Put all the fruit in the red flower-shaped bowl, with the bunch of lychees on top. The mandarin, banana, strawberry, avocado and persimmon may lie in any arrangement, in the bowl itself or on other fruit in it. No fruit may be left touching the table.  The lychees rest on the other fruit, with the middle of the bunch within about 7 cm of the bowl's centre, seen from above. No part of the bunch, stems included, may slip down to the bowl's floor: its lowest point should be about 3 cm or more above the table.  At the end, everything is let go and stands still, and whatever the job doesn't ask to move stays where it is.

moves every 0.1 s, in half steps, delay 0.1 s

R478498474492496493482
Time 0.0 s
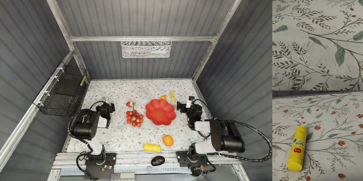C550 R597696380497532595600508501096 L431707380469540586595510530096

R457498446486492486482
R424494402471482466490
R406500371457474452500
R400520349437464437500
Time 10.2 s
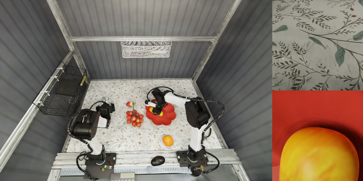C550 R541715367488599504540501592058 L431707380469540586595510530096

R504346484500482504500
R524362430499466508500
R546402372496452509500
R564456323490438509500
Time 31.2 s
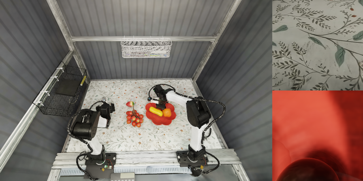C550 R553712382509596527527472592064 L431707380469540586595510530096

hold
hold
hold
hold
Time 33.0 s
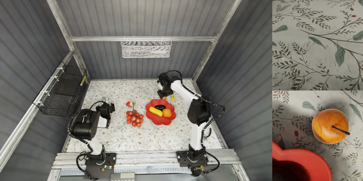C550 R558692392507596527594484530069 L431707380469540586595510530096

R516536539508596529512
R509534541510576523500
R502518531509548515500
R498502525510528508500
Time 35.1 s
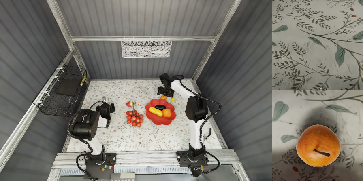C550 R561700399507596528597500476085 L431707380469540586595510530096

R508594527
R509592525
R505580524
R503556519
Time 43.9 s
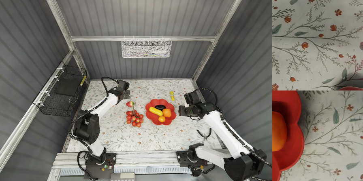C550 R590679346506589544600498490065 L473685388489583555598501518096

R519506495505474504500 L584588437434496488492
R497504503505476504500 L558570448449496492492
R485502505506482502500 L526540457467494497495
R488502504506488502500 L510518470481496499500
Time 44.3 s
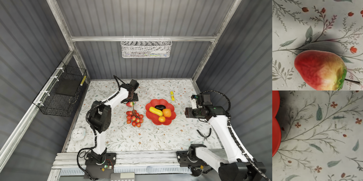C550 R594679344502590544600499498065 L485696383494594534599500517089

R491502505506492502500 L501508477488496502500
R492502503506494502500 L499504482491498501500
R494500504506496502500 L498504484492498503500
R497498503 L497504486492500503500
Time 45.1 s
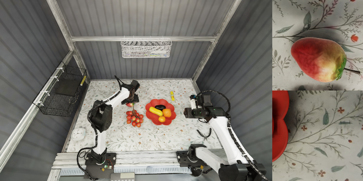C550 R592679345498588547600501503065 L486697380494596528598500519088

hold
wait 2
L500514506498482495500
L500526511496464488500
L499540517494436478500
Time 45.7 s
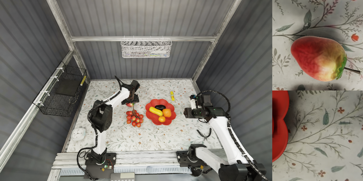C550 R592679345498588547600501503065 L486698380494596527597499524088

L499546519492414471500
L497544523493406469500
L494542526495404470500
L495552528498430478500
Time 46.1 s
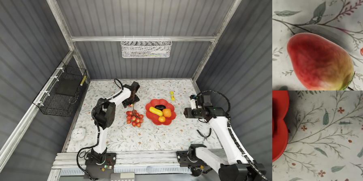C550 R592679345498588547600501503065 L487706381496598520583492555088

L497562529502456486500
L496558526501478492500
L492554519502488496500
L489536511501492498500
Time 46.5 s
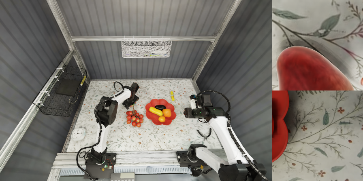C550 R592679345498588547600501503065 L488714384498598520568487572088

L489522506
L488514504
L486512503
L485512500
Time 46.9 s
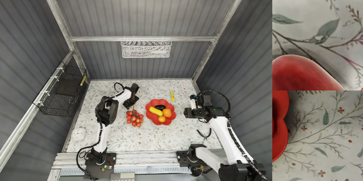C550 R592679345498588547600501503065 L488716385499598521567485573088

L486514498
L488512497497498501460
L493508497497500501460
L496504498497500501460
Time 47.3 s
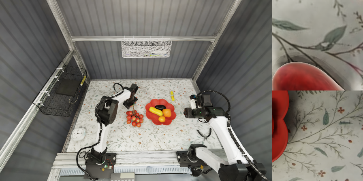C550 R592679345498588547600501503065 L487717385498598520566486574060

L500502500500500500476
L500500500500500500477
L500500500500500500477
L500500500500500500477
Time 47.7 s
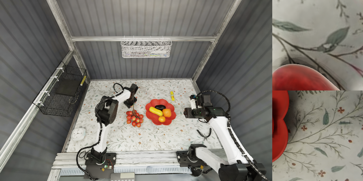C550 R592680345498588547600501503065 L486717385498598520566486574049

L500472500
L500442500
L500388500500506500490
L501340503503512499490
L507312492504528500490
L508302475506540502490
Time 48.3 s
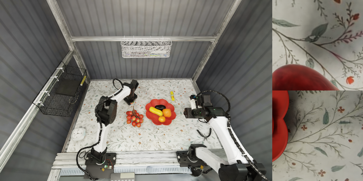C550 R592680345498588547600501503065 L488705388499598520568485572049

L541332432505552504490
L574362399504560506490
L607408371506566507490
L628436367510570506490
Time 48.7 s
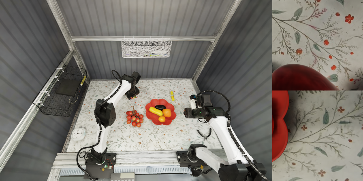C550 R592680345498588547600501503065 L495684382503597523582485555049

L627462375513564505490
L618478386517560505490
L610492405521550502490
L607498414522544500490
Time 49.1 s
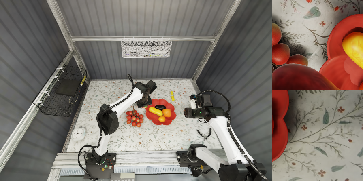C550 R592680345498588547600501503065 L516683360507598521597489523049

L587492441521530496490
L568486461520520493490
L536482487518510494490
L514480502515502495490
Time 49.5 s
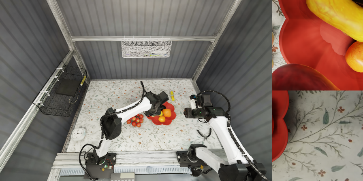C550 R592680345498588547600501503065 L531687348510597524599489504049

L505476509512500496490
L504476506510500496490
L502474505509500495490
L503476503508500497490
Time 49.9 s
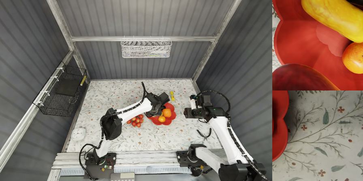C550 R592680345498588547600501503065 L531687348510596525599488504049

L501476503508500497490
L499478502506500496490
L500478500504500495490
L501482498
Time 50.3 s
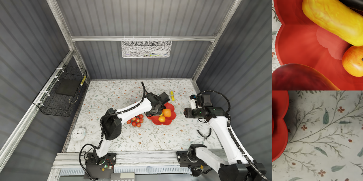C550 R592680345498588547600501503065 L531686349511595528599488504049

L501492498
hold
L503504499
L503504499
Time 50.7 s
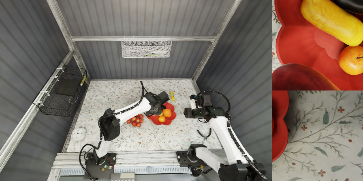C550 R592680345498588547600501503065 L531684349512595529599486504049

L503504499
L503504499
L503504499
L503504499
L503504499
L501504498
hold
L512526513
L524548527
L535590540
L540624549
L533628540
L521624533
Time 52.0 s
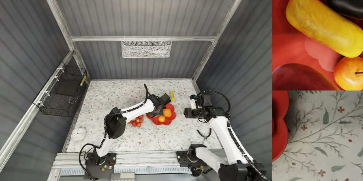C550 R592680345498588547600501503065 L536696353511595528599487504049

L512592524
L509568521
L504542517
L499530513
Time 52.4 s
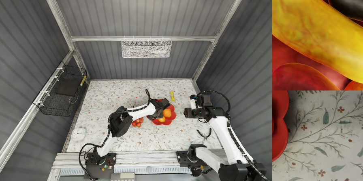C550 R592680345498588547600501503065 L538709355512595529599486504049

L495526511
L491526507
L489526506497500503519
L488528504496500505519
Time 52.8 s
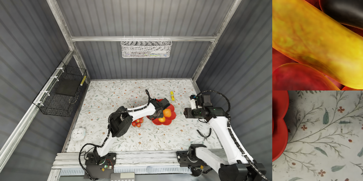C550 R592680345498588547600501503065 L539709356514594530599485504050

L488524502496500505516
L494516500
L498506499
hold
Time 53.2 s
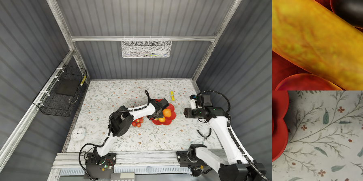C550 R592680345498588547600501503065 L538712356512595529599486504067

hold
L498472499
L498442499
L502388501502502501500
L503342503504502500500
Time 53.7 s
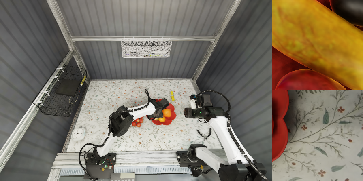C550 R592680345498588547600501503065 L538709356511595528599487504067

R470500500500500500471 L476326496507504503500
R439500501500500500471 L442336483508504507500
R389502502502500501483 L380378466507506516500
R364500505504508500500 L342392463509506515500
